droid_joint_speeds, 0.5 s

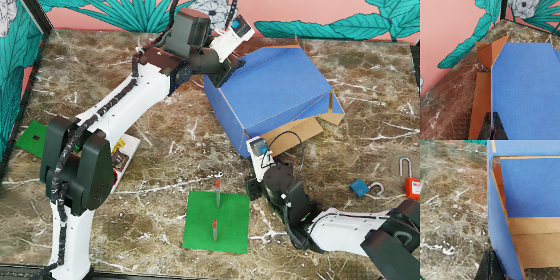R joints 44 97 27 40 13 9, 314 -57 67, 76 43 -49, 47 -88 -3, 0. L joints -25 126 108 -21 27 21, 514 -18 184, 44 -70 -56, -85 -53 0, 2. Camera -3 3 873, 41 5 -91, 6 -100 -2

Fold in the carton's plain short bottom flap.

[-0.37, 0.20, 0.30, -0.10, -0.40, -0.27, 1.00, 0.00, 0.00, 0.00, 0.00, 0.00, 0.00, 1.00]
